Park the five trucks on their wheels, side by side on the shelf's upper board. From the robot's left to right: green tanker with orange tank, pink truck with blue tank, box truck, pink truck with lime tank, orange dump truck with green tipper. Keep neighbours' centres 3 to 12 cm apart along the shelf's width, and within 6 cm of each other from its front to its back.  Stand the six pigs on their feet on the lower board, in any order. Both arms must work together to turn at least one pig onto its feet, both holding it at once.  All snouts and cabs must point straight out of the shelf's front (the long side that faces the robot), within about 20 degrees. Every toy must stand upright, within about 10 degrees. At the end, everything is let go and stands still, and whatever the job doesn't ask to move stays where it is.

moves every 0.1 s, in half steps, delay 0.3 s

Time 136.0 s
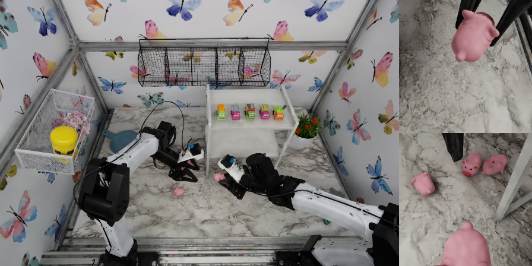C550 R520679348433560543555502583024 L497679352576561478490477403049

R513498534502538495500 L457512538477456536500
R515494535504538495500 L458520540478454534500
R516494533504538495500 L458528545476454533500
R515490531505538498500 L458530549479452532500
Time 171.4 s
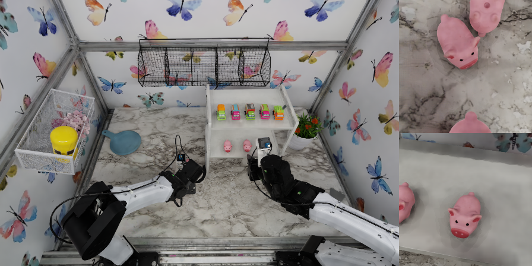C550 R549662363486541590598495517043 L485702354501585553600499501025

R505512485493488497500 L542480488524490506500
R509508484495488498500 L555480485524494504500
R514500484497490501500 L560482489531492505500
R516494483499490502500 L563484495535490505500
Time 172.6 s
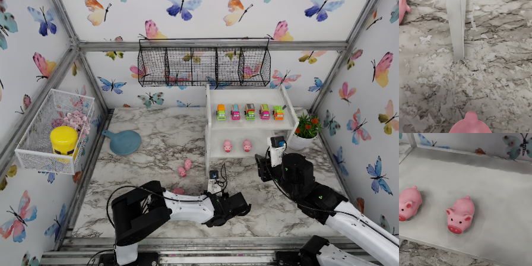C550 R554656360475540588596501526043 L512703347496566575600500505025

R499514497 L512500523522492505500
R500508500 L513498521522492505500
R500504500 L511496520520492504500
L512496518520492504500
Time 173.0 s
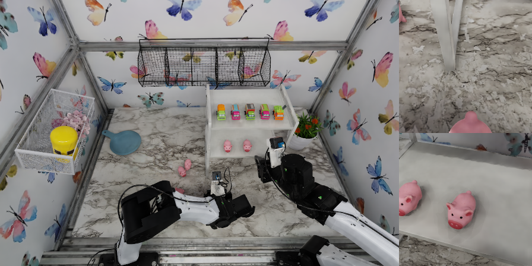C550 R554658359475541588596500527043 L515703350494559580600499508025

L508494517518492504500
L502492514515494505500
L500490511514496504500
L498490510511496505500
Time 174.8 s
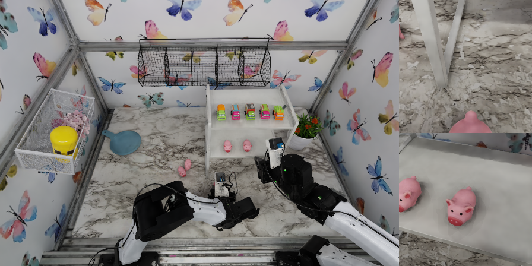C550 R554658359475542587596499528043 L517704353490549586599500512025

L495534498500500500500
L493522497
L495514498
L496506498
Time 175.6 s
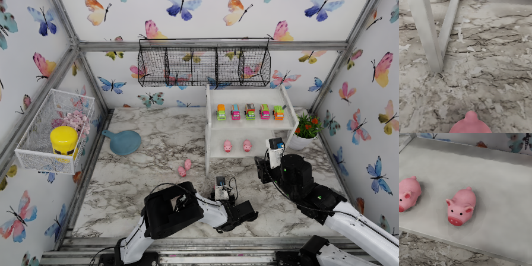C550 R554658359475542587596499528043 L518712353489550586599501512025

hold
hold
hold
L492496488498498504500
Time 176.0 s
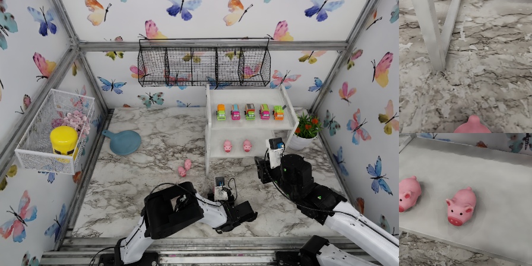C550 R554658359475542587596499528043 L517712353489550586599501512044

L480494476497496507500
L485484460496498509500
L493474451495500506500
L493464453491504511500
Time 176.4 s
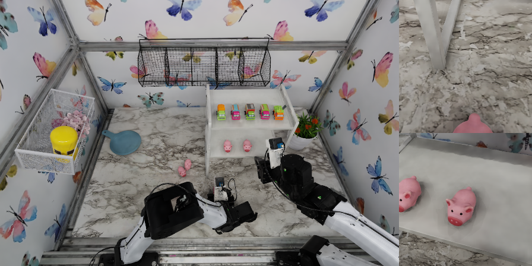C550 R554658359475542587596499528043 L517712352489550586599501512044

L492454459487504514500
L478444471481506518500
L468440475474510524500
L449440477465512528511
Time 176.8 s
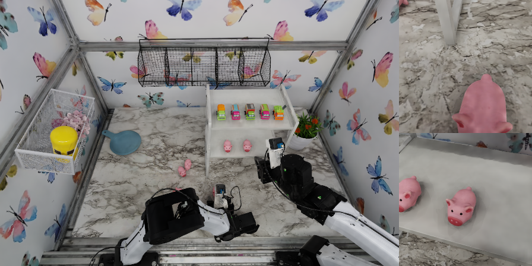C550 R554658359475542587596499528043 L515712345487551585599508510044

L435442480460516535511
L421452480456518540506
L410460482454520543500
L409468479453522541500
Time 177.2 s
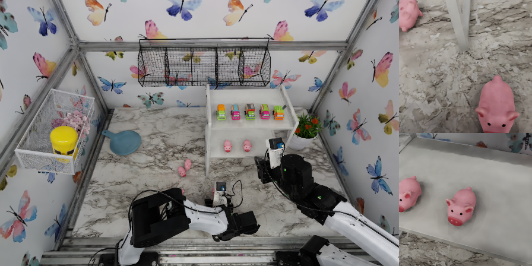C550 R554658359475542587596499528043 L512703341486557581598517505052

L415470475452526538500
L425480477452528533500
L435488480452530529500
R493512506499514506512 L447502485450532528500
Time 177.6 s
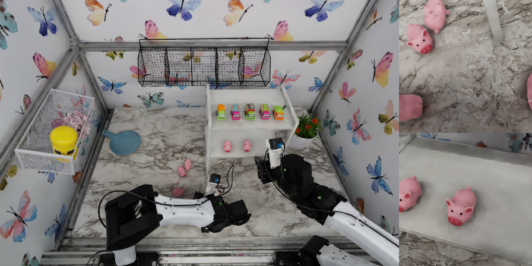C550 R554658359475542587596499528043 L501695340482567572594533493055

R486526511496528514512 L457510489449534526500
R468544508494532513506 L466514492452534520500
R456552500494530513500 L475512491456534515500
R460548497497528512500 L483506490461530509500
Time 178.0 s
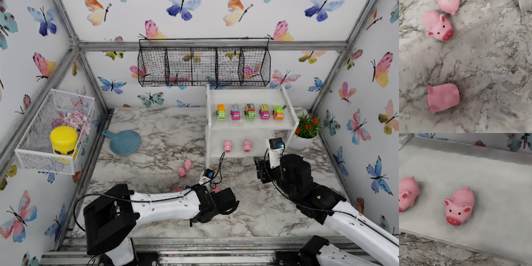C550 R554660359477543587597500525052 L492693340480577560587542475055

R461546489500526511500 L487504490464530506500
R462548483503526508500 L488502492466528502500
R456552476504524506500 L490500493467530501500
R474536484504520506500 L494496493474524499500
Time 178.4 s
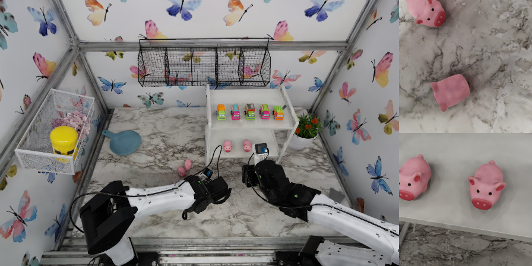C550 R544669358484548586599503517055 L487696341478585547579544457055

R478534479508520506500 L497494492476524496500
R475532473512520508500 L498494495474526495500
R462544461514518504500 L495492498472528494500
R465552451516516503500 L495492498471530491500
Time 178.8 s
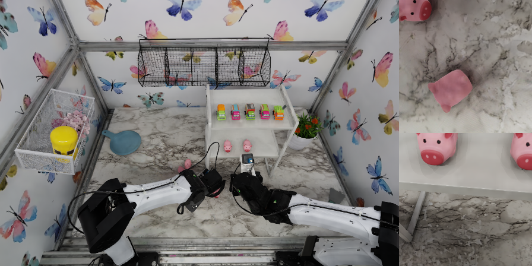C550 R536677355488550586599504511055 L484698341479590538571541443055

R472544450522516505500 L499490497472532490500
R475538447525516509500 L502488496473532488500
R477538448522510505500 L505484498476532485500
R481538445520504500500 L507482499479530484500
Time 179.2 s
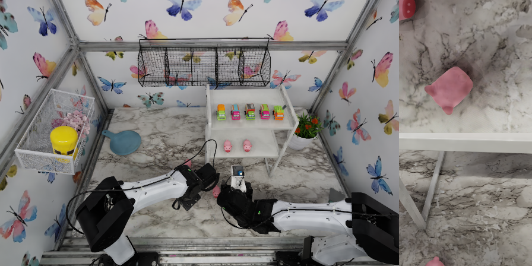C550 R527686346491546588600503509055 L481700342482594528563533430055

R485540445517500497500 L509480500481530483500
R487540446516496494500 L511478500484528482500
R497528463513498495500 L513476499488522484500
R507510484512502499500 L511476500485528480500
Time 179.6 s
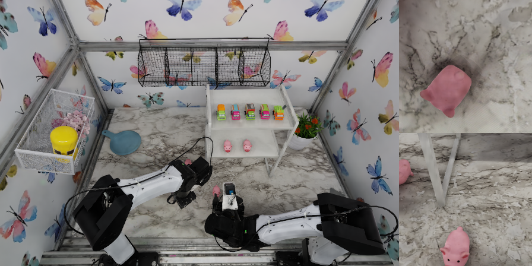C550 R521693338489540591599502511055 L479701342485597521555525421055

R514498498509506500500 L509474504480536476500
R515496500509506500500 L502472510480540471500
R515498500508506497500 L501470512482544468500
R515498500509504495500 L504470511485546465500
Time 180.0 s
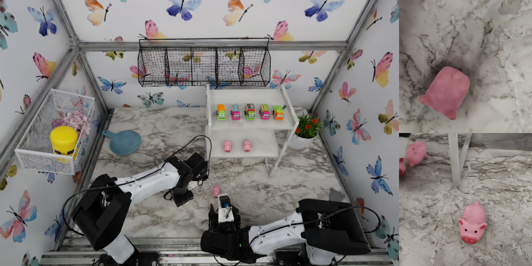C550 R518698332486538591599501515055 L478701343490598515547518414055

R515500500507504494500 L507466510488548464500
R513502499507504494500 L509462510492548464500
R510504498504502495500 L513460510497544463500
R507504499 L515462507498538466500
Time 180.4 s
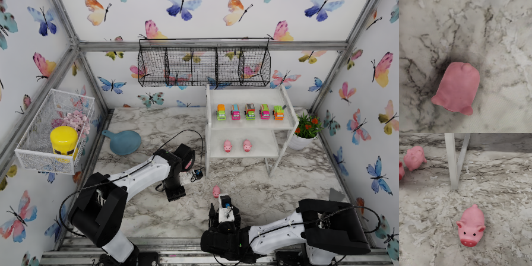C550 R518697332487536592599502513055 L474701346500600507534506406055

R506502501 L515462505501534468500
L515462507503530469500
L514460508505526469500
L514460508505524469500
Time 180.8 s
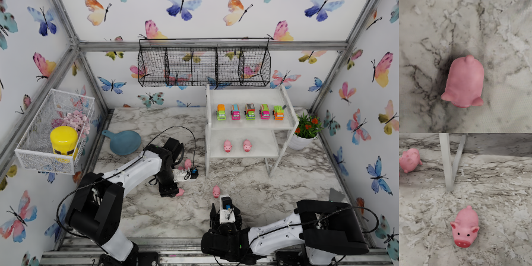C550 R520697332489534593599500512055 L472700348510599502518500402055

L517462505503518473500
L520464504503514477500
L522466501502510481500
L522468501502506481500
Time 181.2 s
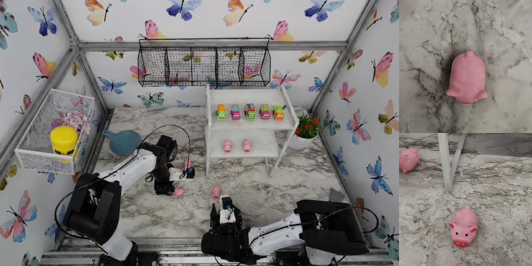C550 R520697332489534593599500512055 L471699350517598501508499400055

L520470500501504483500
L520470500501504483500
L518474499502502486500
L512480497500502489500
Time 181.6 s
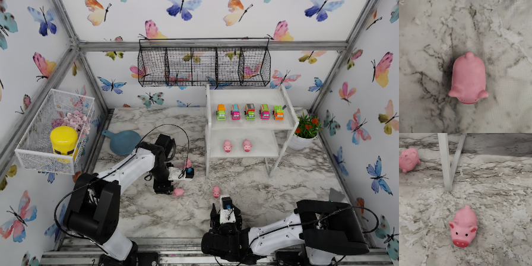C550 R520697332489534593599500512055 L471698350520598500504499400055

L508490497499500493500
L503498497
hold
hold
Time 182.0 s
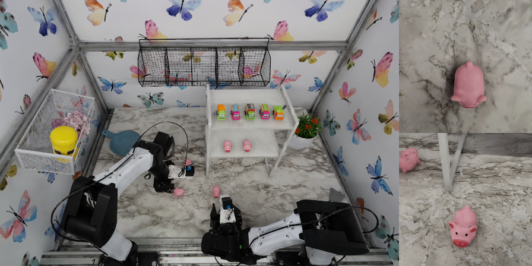C550 R520698332489534593599499512055 L473694350526597501503500400055

hold
hold
hold
hold
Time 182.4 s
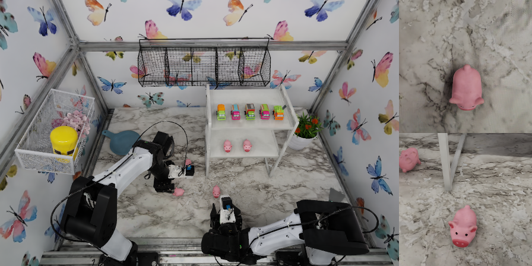C550 R520698332489534593599499512055 L473694350527596501503500400055

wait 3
R495512506498508504500 L508518517507498499500
R492524514498514505500 L517534530512498497500
R476540524499518508500 L522556525510498498500
R462552536500520509500 L521572516503498499500
R464552545500518509500 L520576504
R466544553501514512500 L517572501499498502500
R480530555502510510500 L516560498499498502500
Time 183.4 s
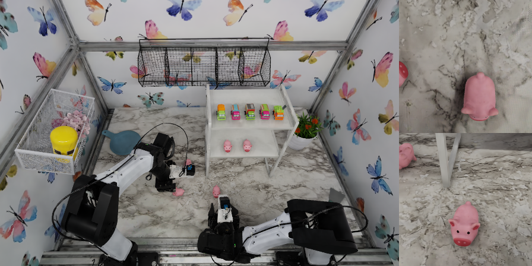C550 R518702334493535593600499507055 L475698352529596505504503400055

R485524554503506508500 L515552500498500504500
R489520550503504503500 L510544498
R493520545 L505538494496500505500
R498520534501500498500 L501528494
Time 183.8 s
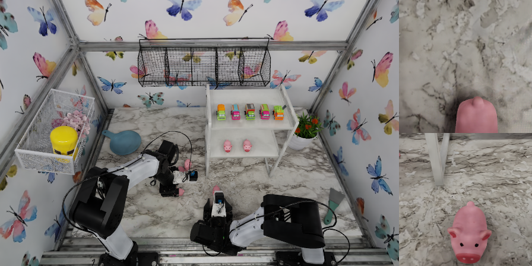C550 R516709342501535594600501499055 L477708352528596503504502400055

R502520525499500497500 L500522496
R502518514 L498518495498500504495
R501518507 L498516495498500504495
R501516503 L499516493498500504491
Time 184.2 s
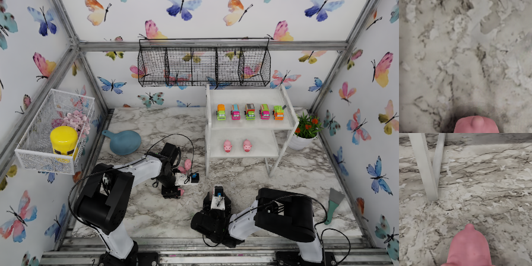C550 R516711349503534594600502497055 L478711351528596502504501400055

R501516503 L499516493498500505491
R502516501 L498514495498500504491
R502516501 L497510497498500504491
R502514501 L496506498499500502491
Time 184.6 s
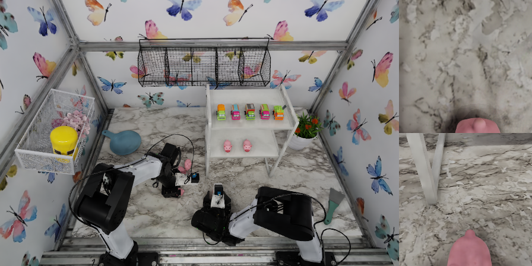C550 R516711350502535594600501497055 L478712351528596502504501400046

R501508503 L498502499500500500491
L500500500500500500491
L500500500500500500491
L500500500500500500491
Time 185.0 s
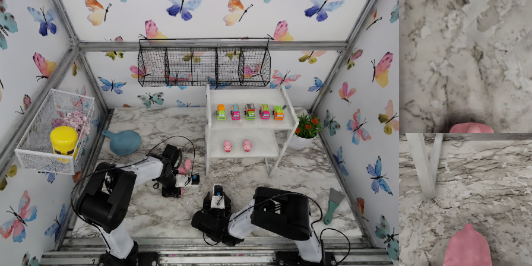C550 R517713350503535594600500497055 L478713351527596501504500400033

L500500500500500500491
L500500500500500500491
L500498500500500500495
L500498500500500500495
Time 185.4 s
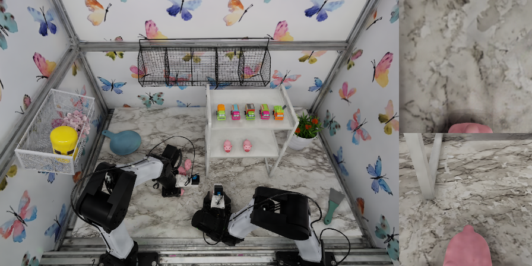C550 R517713350503535594600501497055 L478713351527596501504500400025

R500500500500500500495 L495484496497492503495
R500500500500500500495 L491470490493484506506
R500500500500500500491 L494458493493474506500
R500500500500500500491 L500446500498468505500
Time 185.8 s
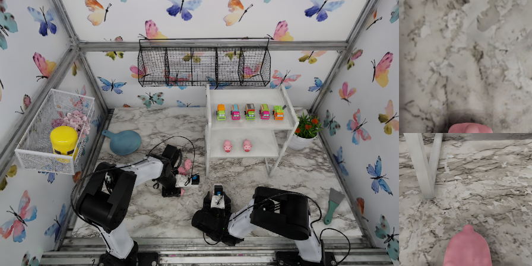C550 R517713350503535594600500497054 L478713351527596501504500400025

R500500500500500500491 L505448504502462505500
R500500500500500500491 L506458505502458505500
R500500500500500500491 L504470502502454505500
R500500500500500500491 L502478501502452505500
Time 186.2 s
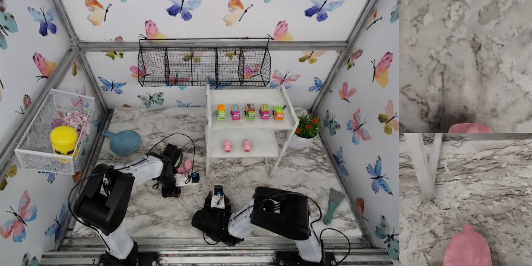C550 R517713350503535594600500497042 L477710349523597500516497401025

R500500500500500500491 L502478501503450503500
R500500500500500500491 L501482498503448503500
R500500500500500500491 L500486496503448503500
R500500500500500500491 L500488496503448503500
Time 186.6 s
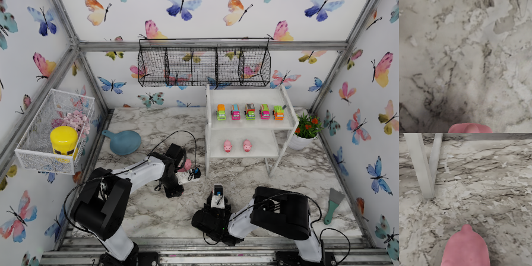C550 R517713350503535594600500497029 L478708349519598504536497407025

R510484498495498491495 L501486498505448502500
R517468497492496483495 L500486500508448501500
R530442502489496484495 L499486502509450500500
R537418510491496491506 L500486504509454500500
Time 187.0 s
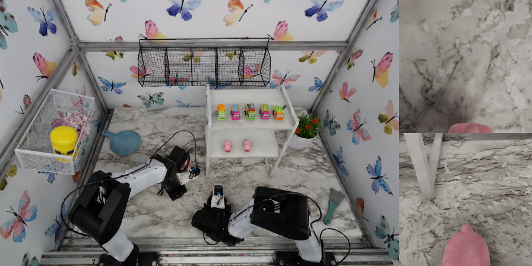C550 R517713350503535594600500497025 L478708347514599507556497417025

R536420512491498496500 L501484507509460500500
R543426511491496496500 L501484507510464498500
R551436508492496494500 L499484506510464498500
R563436506490496493500 L499484506510464498500
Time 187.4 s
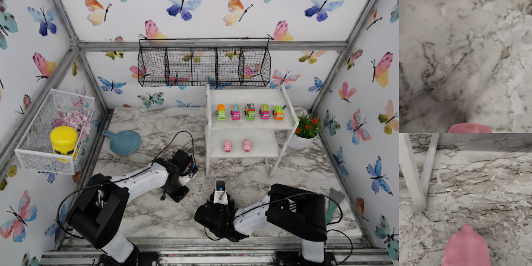C550 R521703352503539592600496498025 L479708345510599510575499433025

R567432508492496499500 L503484508510466498500
R567434508493494501500 L505486509511468496500
R570438505496494500500 L507486510512470497500
R568444504496494500500 L509484515512470497500
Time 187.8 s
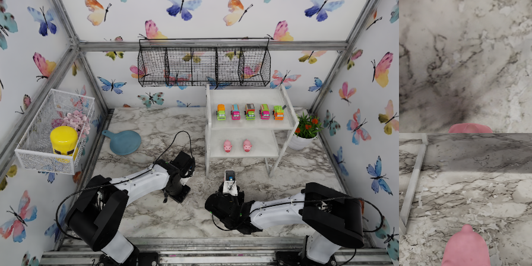C550 R528694353504542591600496498025 L479707344508599513583500445025

R567444506497494501500 L513482519512470497500
R567446508497494501500 L515482524512470497500
R545464502498492499500 L514482524511476496500
R542464503501492498500 L517482530511476496500
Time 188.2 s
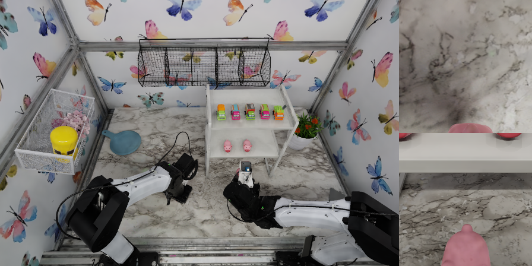C550 R541683356502543590600499498025 L480707344506599516591501458025

R547462503502492496500 L520482533511476496500
R560452507504494500500 L524484535512474497500
R548452506505494502500 L521484531511480496500
R537460501506492501500 L518484528511480496500
